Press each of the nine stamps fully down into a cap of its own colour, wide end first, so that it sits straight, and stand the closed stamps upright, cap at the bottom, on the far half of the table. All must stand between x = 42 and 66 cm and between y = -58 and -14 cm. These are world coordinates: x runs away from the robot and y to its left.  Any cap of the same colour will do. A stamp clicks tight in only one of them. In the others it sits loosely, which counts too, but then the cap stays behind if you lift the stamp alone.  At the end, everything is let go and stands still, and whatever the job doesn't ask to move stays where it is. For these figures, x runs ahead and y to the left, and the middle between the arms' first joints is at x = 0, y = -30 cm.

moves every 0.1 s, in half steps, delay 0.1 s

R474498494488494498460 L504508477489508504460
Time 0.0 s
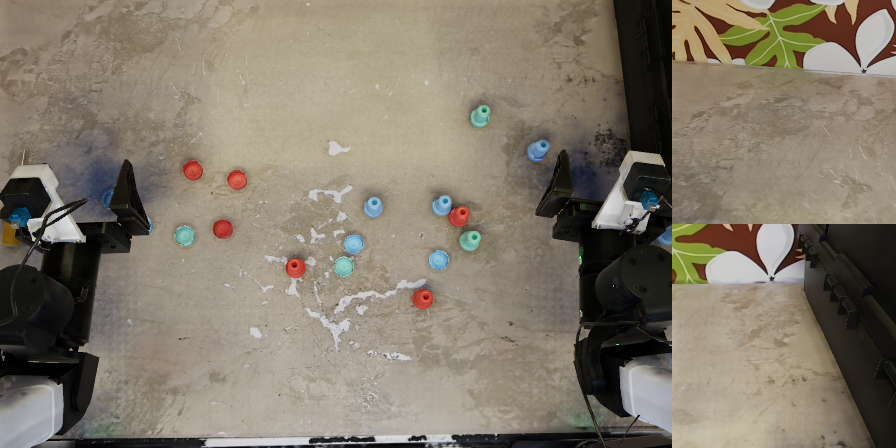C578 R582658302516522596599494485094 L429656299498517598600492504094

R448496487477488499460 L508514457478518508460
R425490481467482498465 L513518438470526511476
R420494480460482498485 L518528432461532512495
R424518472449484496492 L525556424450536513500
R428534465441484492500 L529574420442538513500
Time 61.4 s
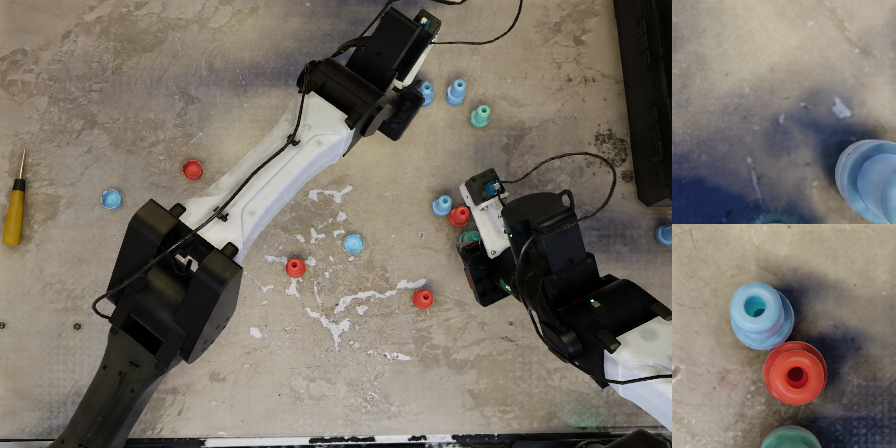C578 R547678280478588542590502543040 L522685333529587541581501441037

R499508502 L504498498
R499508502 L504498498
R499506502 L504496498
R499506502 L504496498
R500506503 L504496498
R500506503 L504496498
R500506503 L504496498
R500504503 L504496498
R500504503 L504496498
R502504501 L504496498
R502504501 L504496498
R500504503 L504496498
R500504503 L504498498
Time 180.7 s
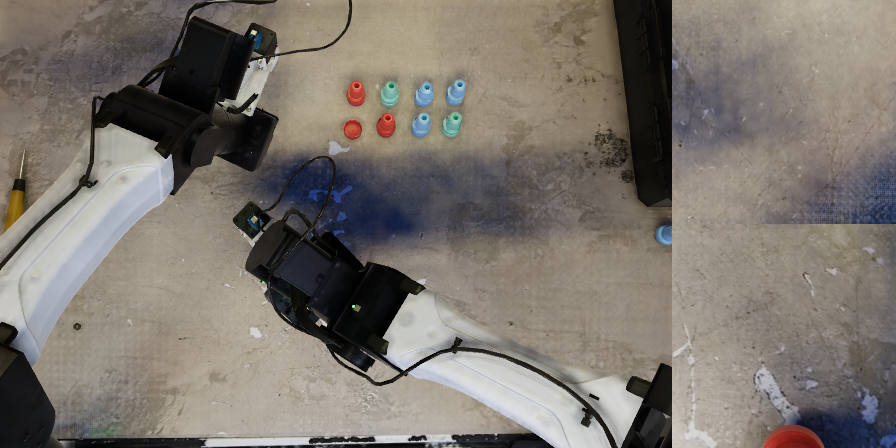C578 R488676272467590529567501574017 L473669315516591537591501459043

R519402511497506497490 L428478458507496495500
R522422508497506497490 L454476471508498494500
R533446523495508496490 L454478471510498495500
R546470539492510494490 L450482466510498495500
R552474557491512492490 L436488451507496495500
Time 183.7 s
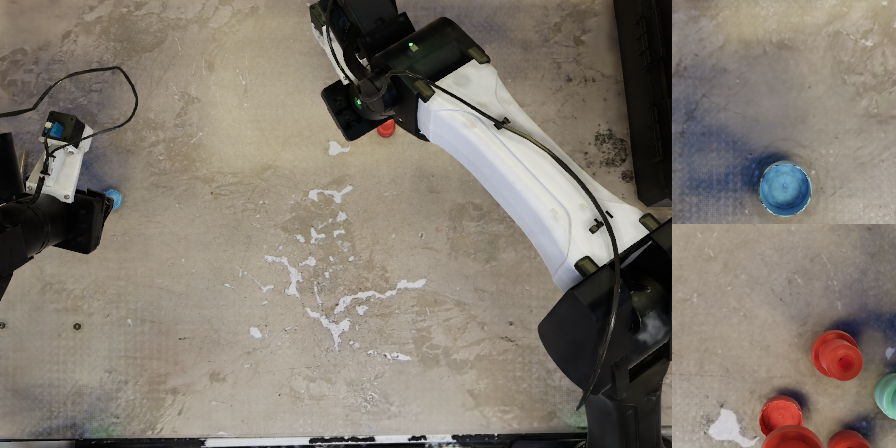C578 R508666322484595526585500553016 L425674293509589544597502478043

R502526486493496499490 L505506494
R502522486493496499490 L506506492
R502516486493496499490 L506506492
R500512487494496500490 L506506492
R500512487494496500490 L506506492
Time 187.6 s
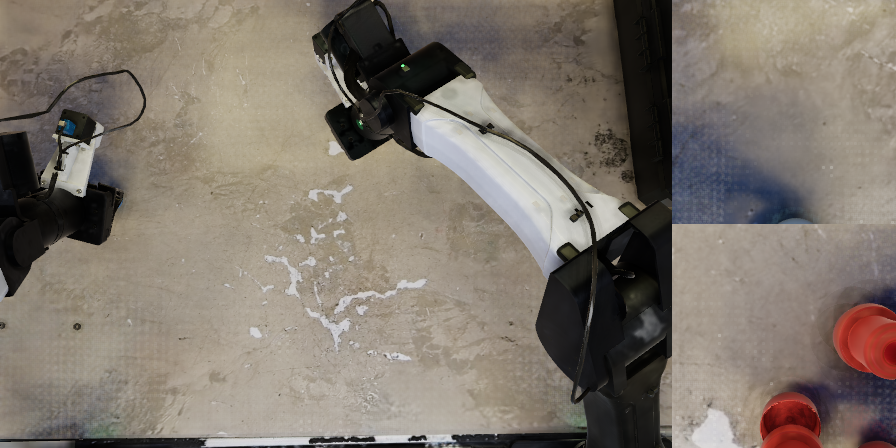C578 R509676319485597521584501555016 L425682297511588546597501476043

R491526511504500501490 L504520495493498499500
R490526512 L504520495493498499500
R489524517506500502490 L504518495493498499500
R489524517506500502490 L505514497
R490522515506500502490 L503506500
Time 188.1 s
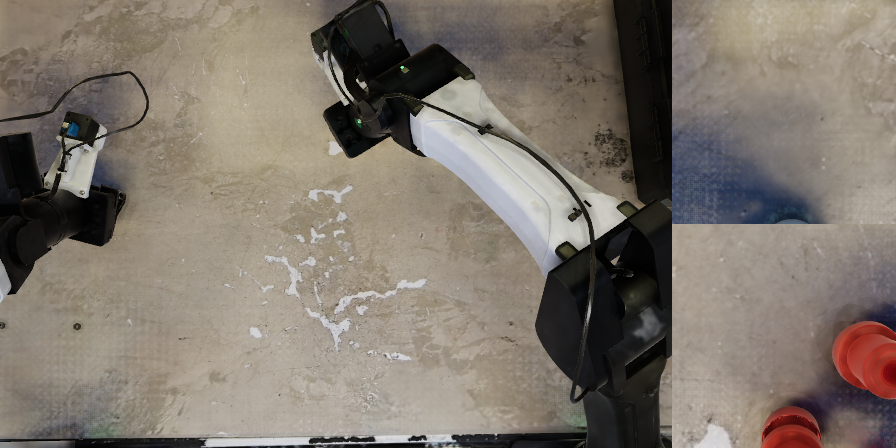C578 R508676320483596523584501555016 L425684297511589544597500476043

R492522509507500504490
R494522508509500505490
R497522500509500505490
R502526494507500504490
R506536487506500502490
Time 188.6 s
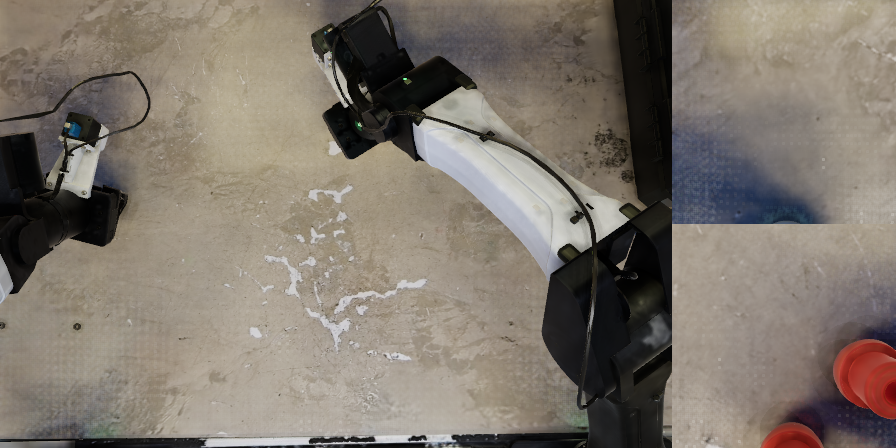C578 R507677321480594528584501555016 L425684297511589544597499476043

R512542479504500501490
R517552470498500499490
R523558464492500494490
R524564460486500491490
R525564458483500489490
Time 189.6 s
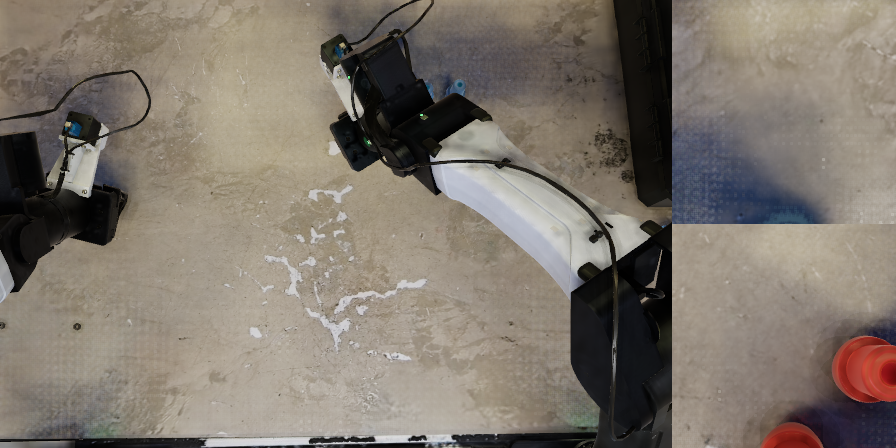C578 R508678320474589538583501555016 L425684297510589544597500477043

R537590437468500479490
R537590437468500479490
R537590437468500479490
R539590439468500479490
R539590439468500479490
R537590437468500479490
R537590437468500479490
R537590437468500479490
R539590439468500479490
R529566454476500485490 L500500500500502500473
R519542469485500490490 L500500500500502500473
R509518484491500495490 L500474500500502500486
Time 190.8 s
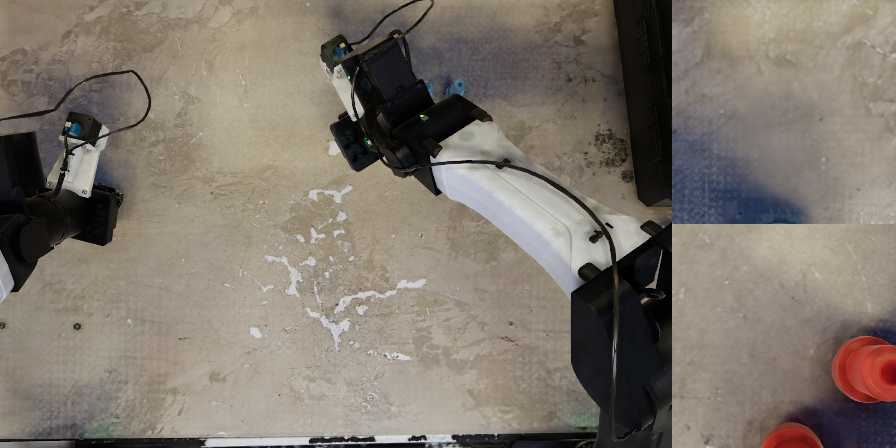C578 R508678320474589538583501555016 L425684297510589544597500477028

R500496497500500500490 L500446500500500500493
R500498497498500499514 L517424504502504501493
R501500496498500499512 L535412508503506500492
R501498496498500499510 L540424505503506500490
R500476500 L553454506498506499490
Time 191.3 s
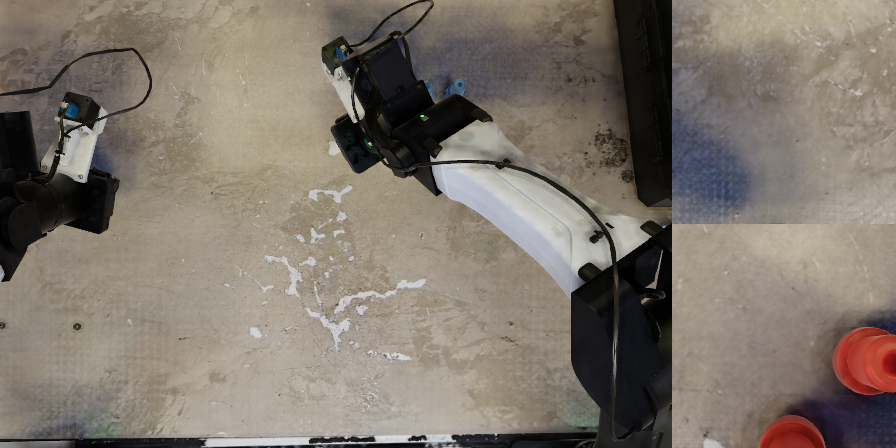C578 R508678320474589537583501555028 L429674300512589544597500474025

R499456502 L563480506496504499490
R497438503 L572490511497504500490
R503410503506500502512 L575498519497504500490
R511390499509500505512 L573504522497502500490
R519384496510500506507 L567504526499502502490
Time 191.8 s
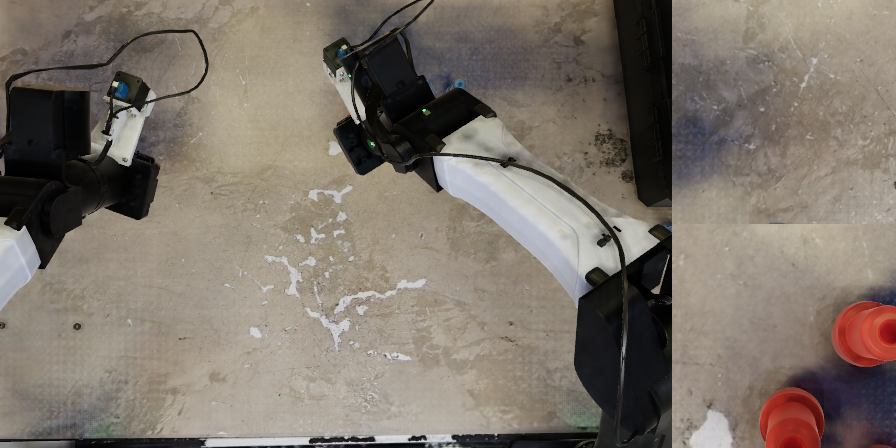C578 R510675317477591533583501555036 L444670303515589543594500467025

R535404490512504508500 L569500527500502500490
R545432483513508506500 L570498528500502500490
R552458473512512505500 L569498530500502500490
R553472474515514504500 L570500528500502500490
R554470483519518506500 L572500527500502500490
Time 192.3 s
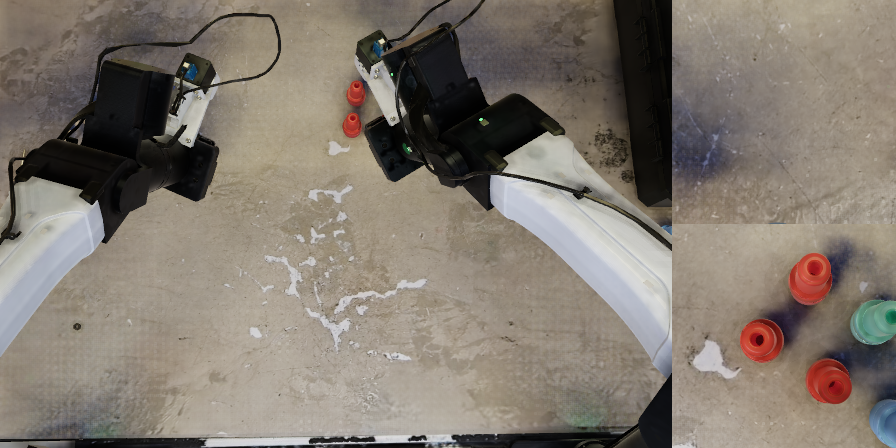C578 R519664311476590536585501553040 L461670309518589541592500461025

R555464491523520507500 L569502524499502502490
R558460497528524508500 L570502525499504502490
R559460495529526509500 L572502527499504502490
R560464494529526509500 L567502526499504502490
R565464492531528510500 L566500527500504500490
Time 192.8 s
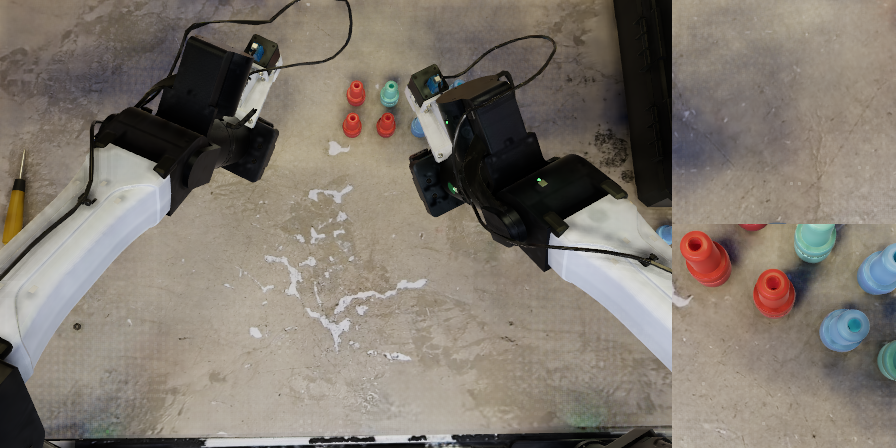C578 R532663303480588543589499545040 L478670314521589540589499455025

R569466493532530509500 L564498530503502500490
R569466493532530509500 L559498532503502500490
R570464494532530509500 L549504531503502500490
R572464493532530509500 L539510528503502500490
R572464490530528507500 L532514524503502500490
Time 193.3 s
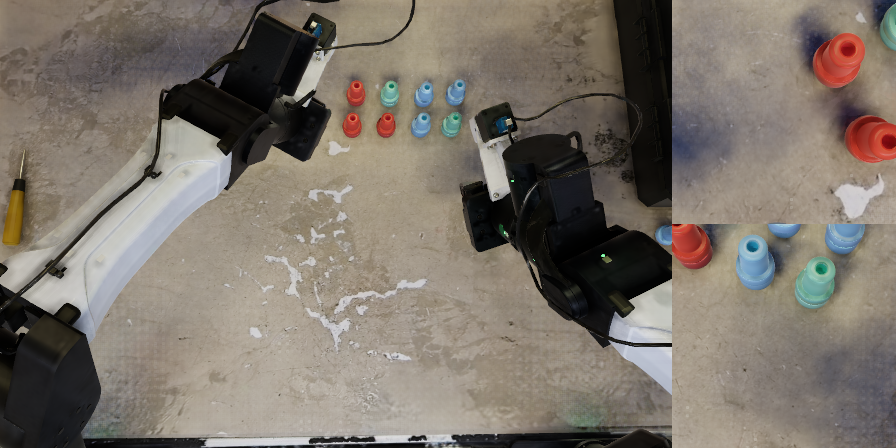C578 R547662295485582555595497531040 L492669321524588542587499451025

R573466488530528507500 L525516523503500500490
R574466487530528507500 L522514524506500500490
R573470485528528508500 L519512524507500498490
R574470484528528508500 L511522517504500498490
R577472484529528506500 L507532511503500500490
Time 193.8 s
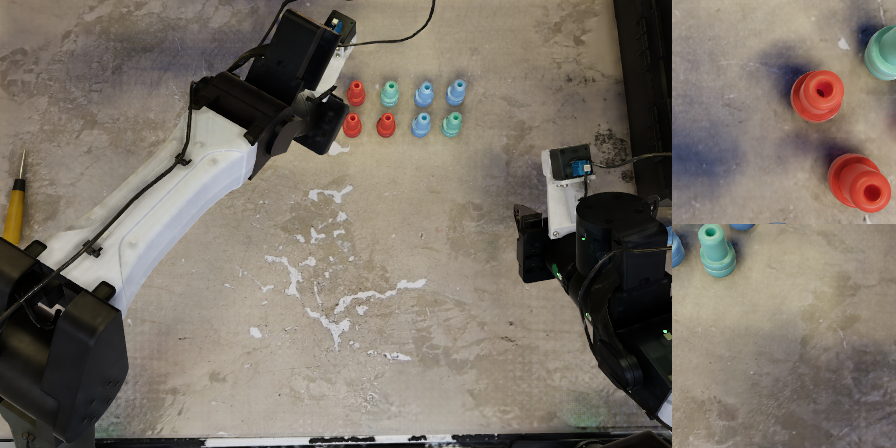C578 R562661287492575566599496516040 L497672324525588541586499450025

R575474482527528505500 L505540504499500502490
R575476482526526504500 L501546496497500503490
R575476482526524504500 L496554489495500503490
R572480483523520504500 L493554486493500505490
R570486483523516504500 L493542489
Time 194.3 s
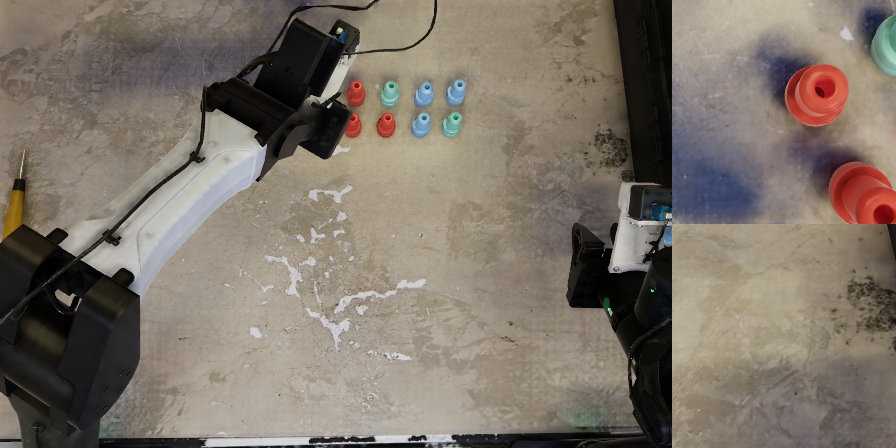C578 R579660280504566575600498496040 L497678323524589540586499449025

R568490484521512502500 L497530495
R550492490517508501500 L497520497
R545488496516500500500 L497518497
R545484499514494499500 L497518497
R559490495513494498500 L497518497
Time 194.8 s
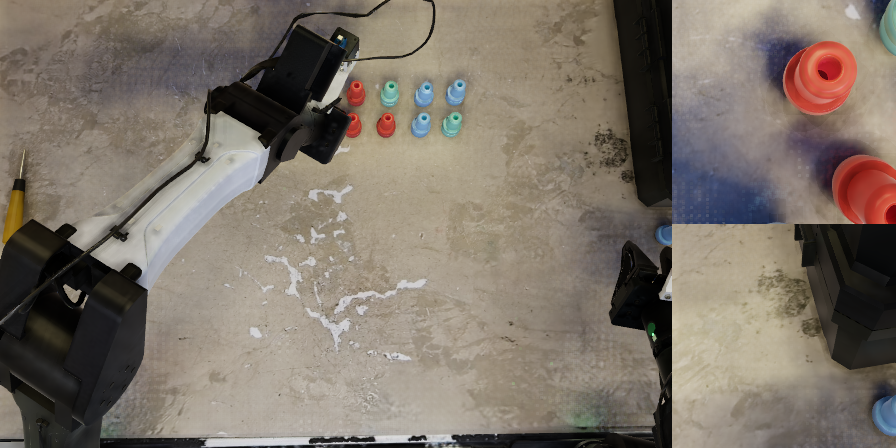C578 R594661275513561578599501483040 L497680323523589538586499449025

R556490495513490498500 L497518497
R547492500513484498500 L497518497
R539494504512482495500 L496516499
R523490509514480493500 L496514499
R518488513513482490500 L496514499
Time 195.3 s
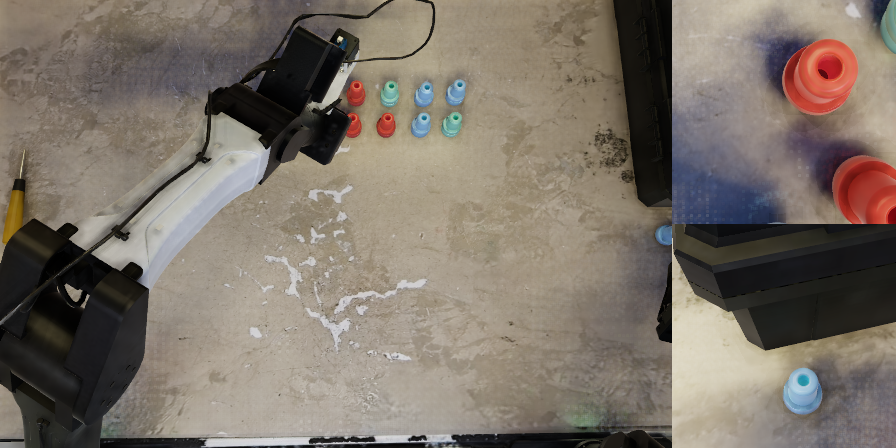C578 R608664270515561577598504478040 L497681323523589538586499449025

R517488514513484490500 L497514497
R518492513512488492500 L495514496
R514496514512490492500 L497512497
R507496516511492491500 L497508500
R504498517511492491500 L497506500
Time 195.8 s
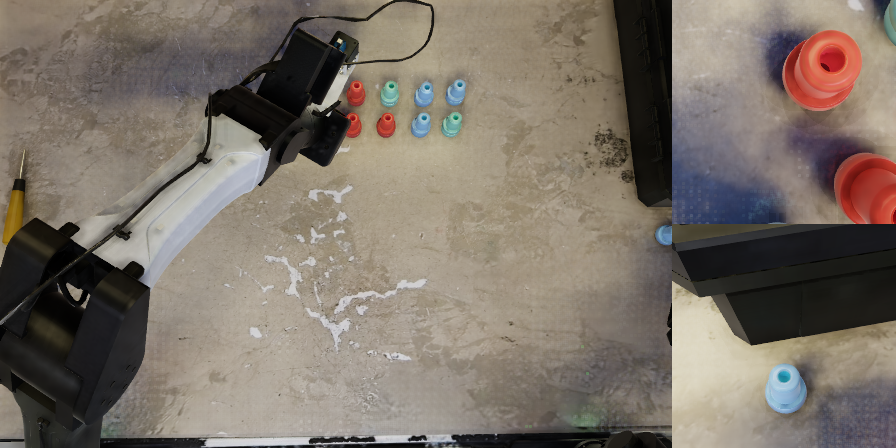C578 R611667270511561579599504483040 L497682322523590538586499449025

R507492516511494491500 L497506500
R506492518509496492500 L497506500
R504494517509496492500 L497506500
R504494517509498492500 L497506500
R506492515508498494500 L497506500
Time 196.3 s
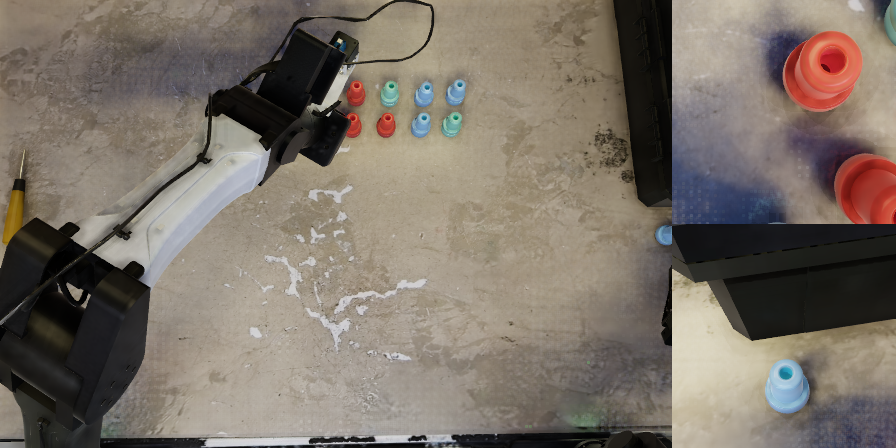C578 R611670271510560579599504485040 L497682322523590538586500449025

R507486514508498494500 L497506500
R508482512508500494500 L498504499
R507484511507500495500
R507484511507500495500
R507484511507500495500
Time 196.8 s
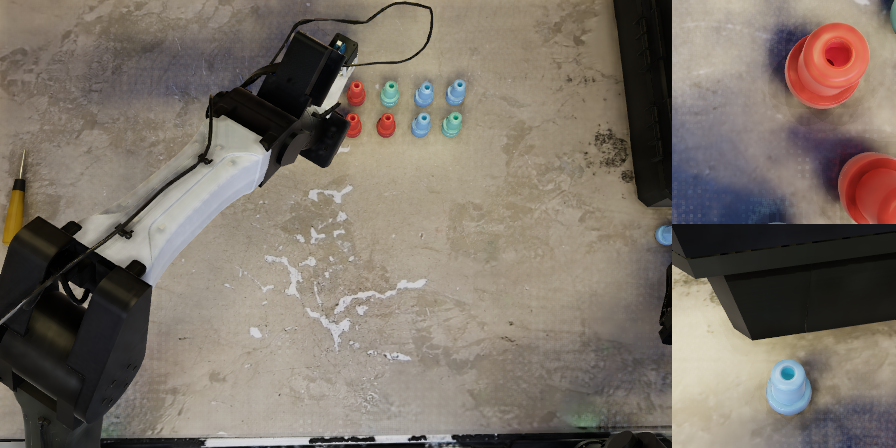C578 R611671271510560580599503486040 L497683322523590538586500449025

R507484511507500495500
R507484511507500495500
R507484511507500495500
R507484511507500495500
R505486510507500495500
R504488508
R502492504
R500496503
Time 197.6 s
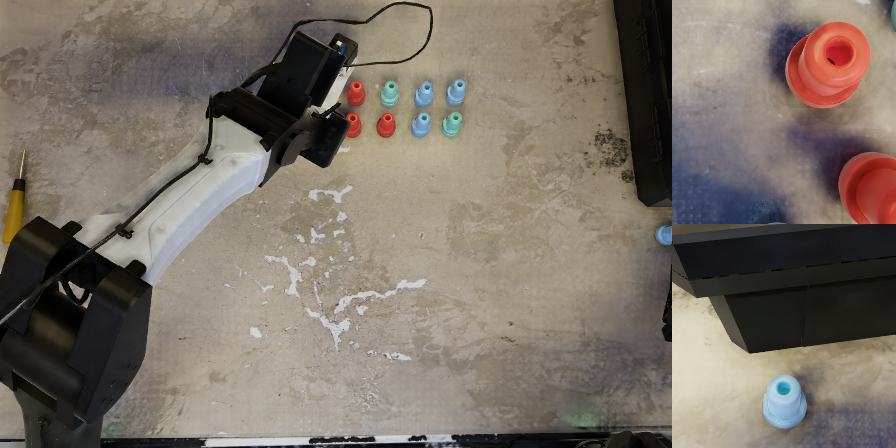C578 R611669272511557581599501486040 L497683322523590538586500449025

hold
hold
hold
hold
R501514517500500500505 L500506500
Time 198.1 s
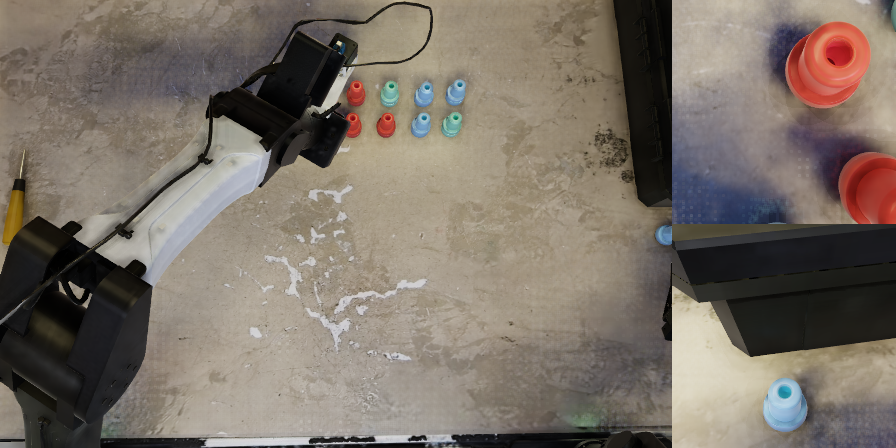C578 R611669272511557582599501486040 L497683322523590538586500449025

R503530531500500500505 L500514500
R502528528 L499512502
R511528527 L500508503500500500514
R518508531506506492500 L500506503500500500513
R518508534506506492500 L500506503500500500509
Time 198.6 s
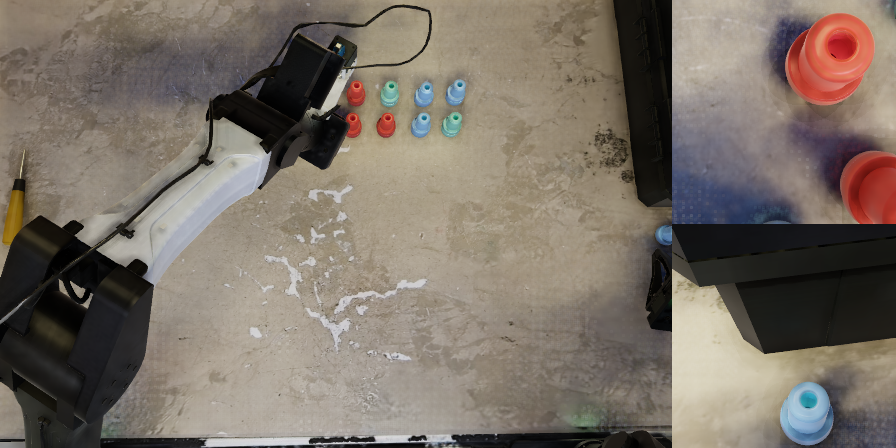C578 R610675276507559580599504488044 L497684322523590538586500449032

R516504524505506494500 L500506503
R518498523505506494500 L502506501
R516500519504504495500 L499508502
R513506519 L499506502
R513504519 L499506502
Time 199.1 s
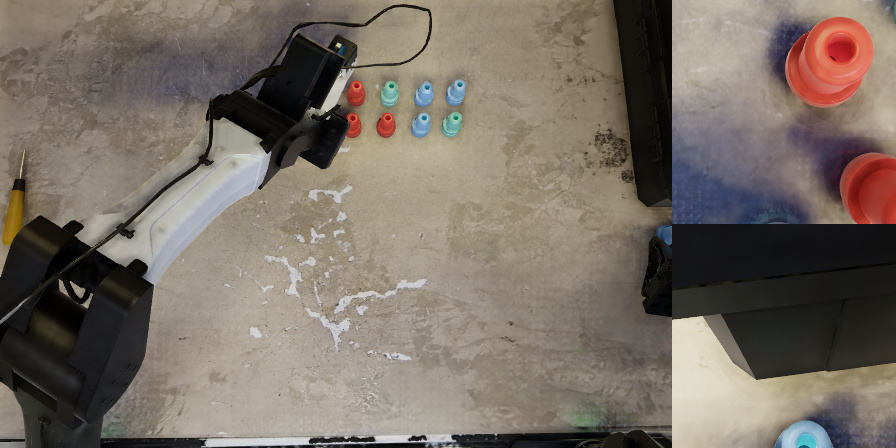C578 R610678280509558581599503487044 L497683322523589538586500449037

R515500523504504495500 L500506500
R516496524504504495500 L499508502
R516496524504504495500 L500508500
R517490520505504494500 L500506500
R517490514504502495500 L500508500
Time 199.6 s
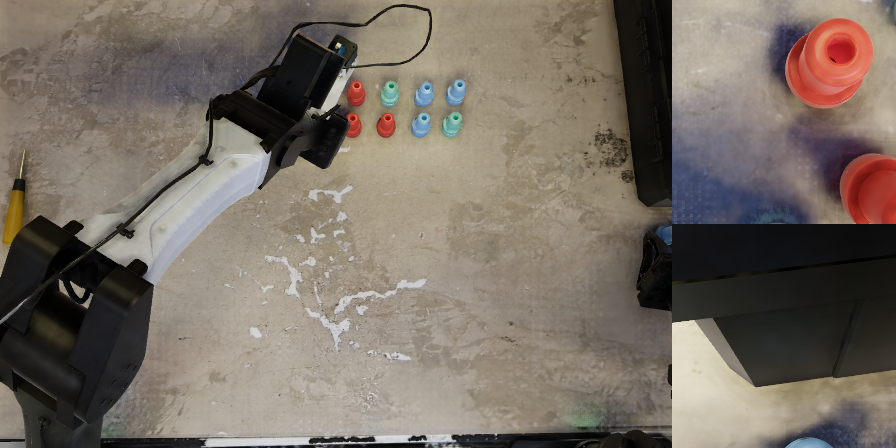C578 R610680283509558581599503487044 L497683322523589538586500449037

R515490510 L500508500
R514494509 L500508500
R509494508 L499508502
R509496508 L500508500
R510494506 L500506500
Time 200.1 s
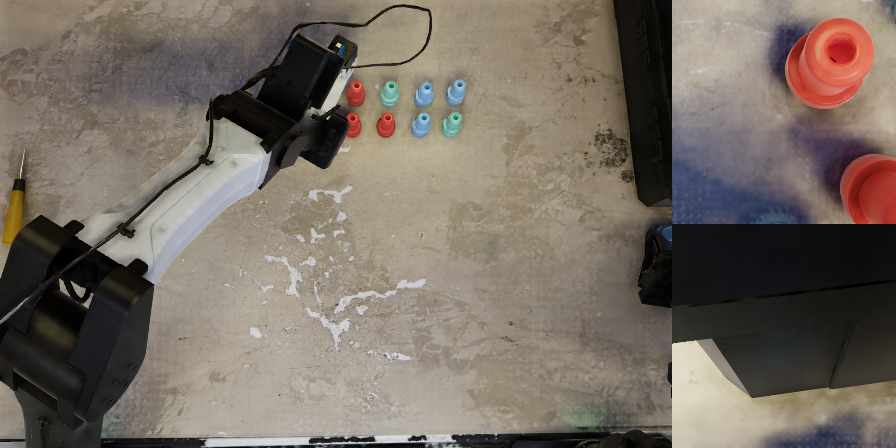C578 R611679283509558581599502487044 L497684322523590538586500449037

R510494506
R510496506
R510496506
R510496506
R510496506
R510496506
R510496506
R507496504
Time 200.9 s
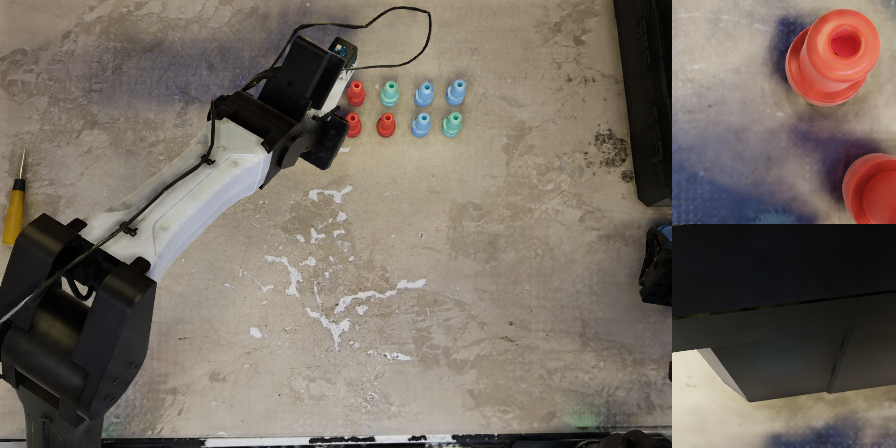C578 R611679284509557581599502487044 L497685322523590538586500449037

R504498501
hold
hold
R503500503501500498492 L497470497
R502500504501500498492 L494442492
R502500504501500498467 L481418482500496500500
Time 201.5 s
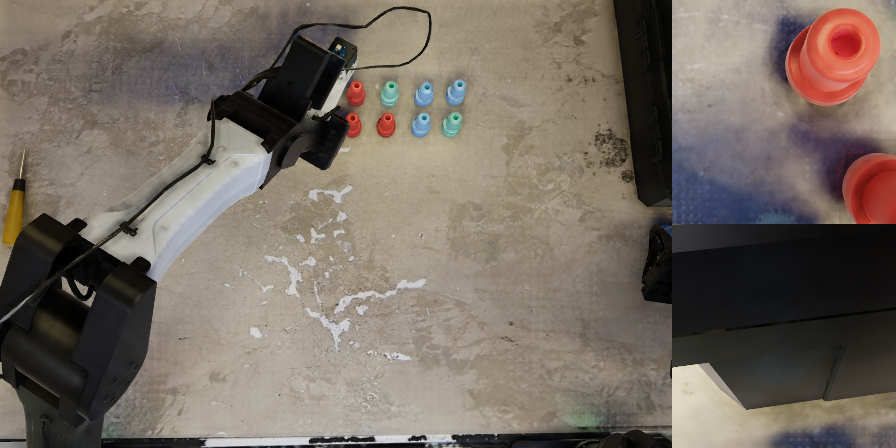C578 R612679284510557582599502487039 L496685322522590537586500449037

R502498504498500499472 L474392475500492500500
R503498503500502500486 L468376476501490498500
R501486496500502500492 L452390467501486498500
R496476486497502500492 L436416459497484500500
R493464481497500500492 L420444448495484503500
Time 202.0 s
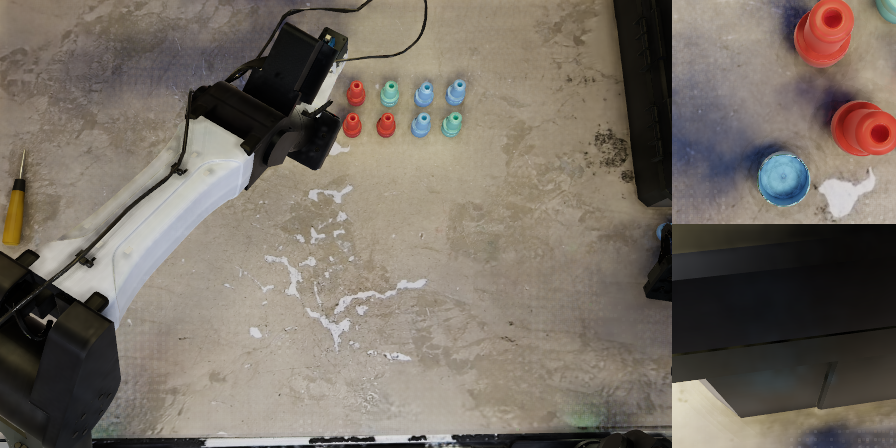C578 R612677285510556582599501487017 L493672317520591537588500453037

R476464482 L407464442492482504500
R461478481493500505490 L406470441492482504500
R449490480489500507490 L412468444493484502500
R436500483489500509490 L415464446495484503500
R433508483487502510490 L416464445496484502500
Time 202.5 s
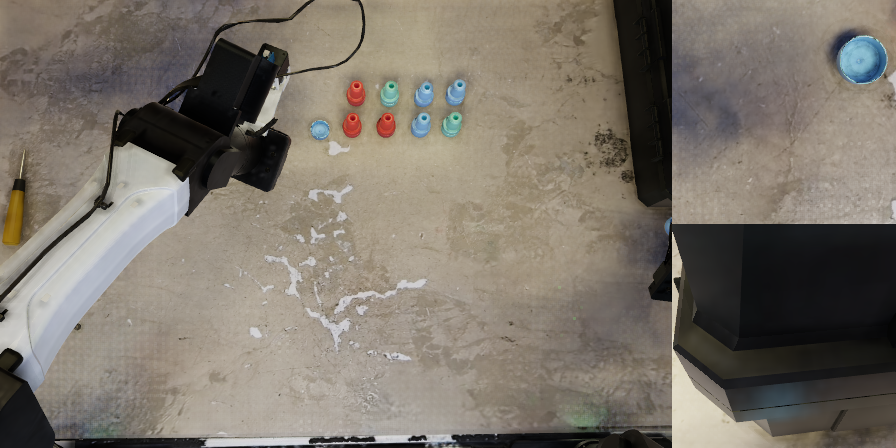C578 R607666284511552585599498489017 L477669308514593534593499462037

R432514484487502510490 L416468445495484503500
R428524486485500508490 L414470440495484503500
R426528492486496507490 L416472442493484502500
R437530494488496505490 L426476445493488502500
R440528499489492504490 L436478451495490503500
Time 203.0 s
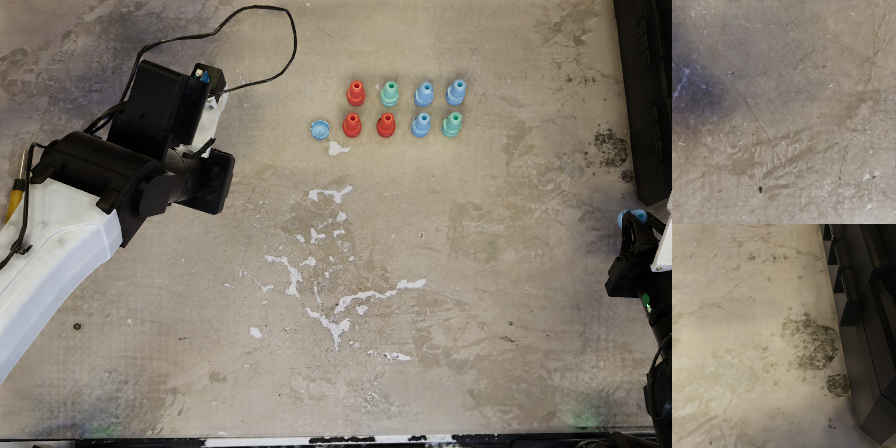C578 R590664286502553585600500498017 L461665299509594532596500472037

R438528508490488502490 L445480454495492503500
R437524512493484502490 L452482454495494503500
R434510525499480502490 L452482457496494502500
R433496535506478500490 L452484457496496502500
R445486537508482499490 L463486463
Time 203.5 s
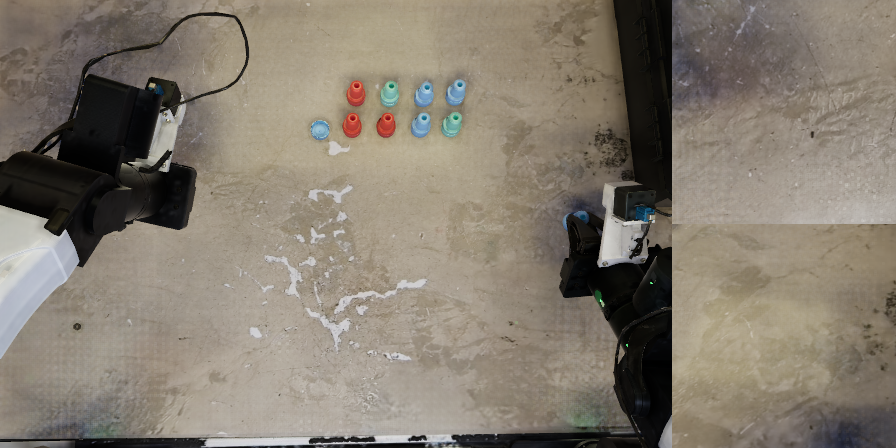C578 R576671287490560579599502512017 L452664294506595530598500480037

R451486537510484501490 L467490467
R457488535510486501490 L473492470
R464492530510488501490 L478494471
R470498527510492501490 L485496477
R477498525510496501490 L493498481
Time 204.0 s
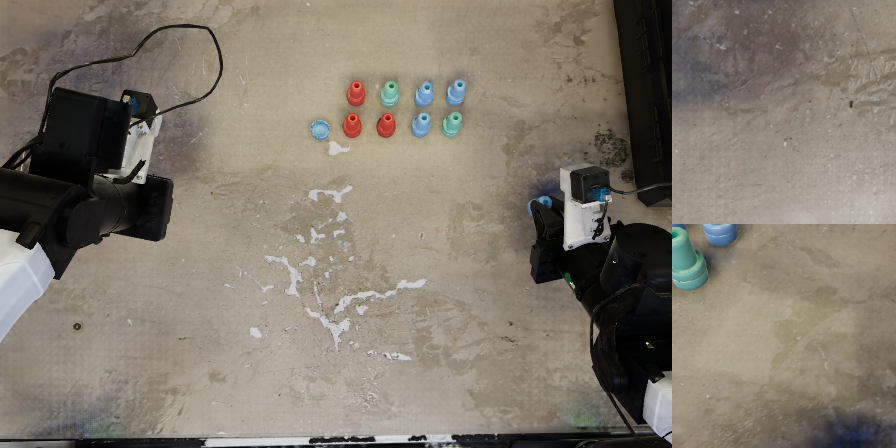C578 R567672292481560578597502523017 L446664290504596528598501482037

R479500522507498501490 L494500485
R486498522507502501490 L496494489
R492496522509502502490 L498488493
R494500519507504501490 L500486494
R497500513507502501490 L498486493
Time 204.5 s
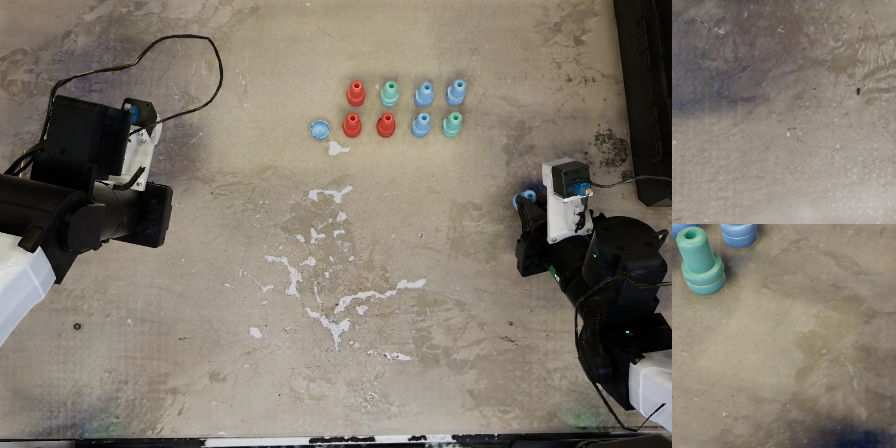C578 R563675295479559578597501526017 L445666289504596527598502481037

R495500512507502501490 L498486493
R495502512506502502490 L498486493
R497506510 L498486493
R498502506 L498486493
R498496506 L498486493
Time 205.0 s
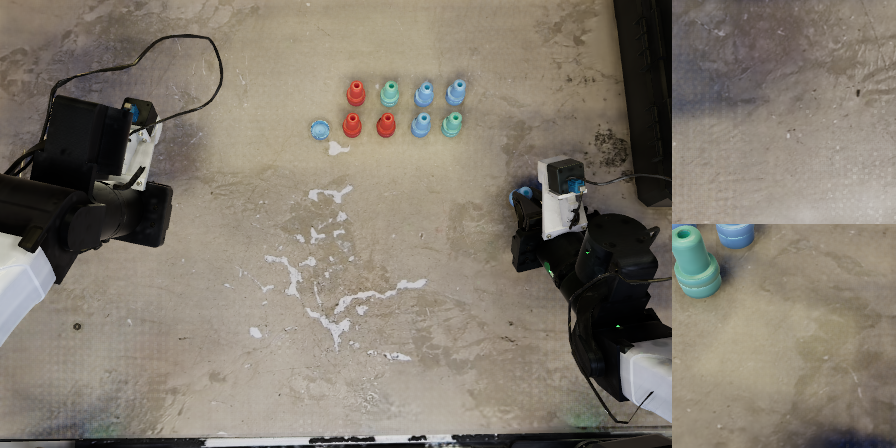C578 R563677296479559578597501525017 L445666289504596527598502481037

R497494503 L498486493
R499496502 L502492494
L502498494
L502502494
L501502493
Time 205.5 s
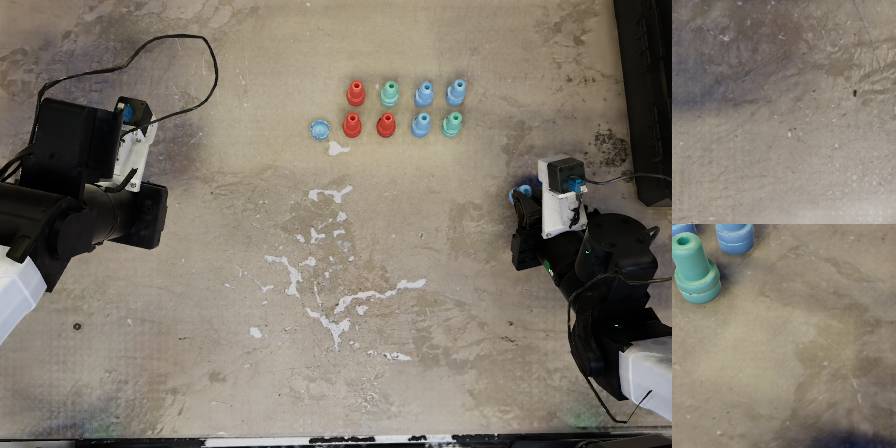C578 R563677297479557579597501525017 L445664289505595530598501480037

L502502494
L502502494
L501502496
L500502494
L500502494
R500504497 L501502496
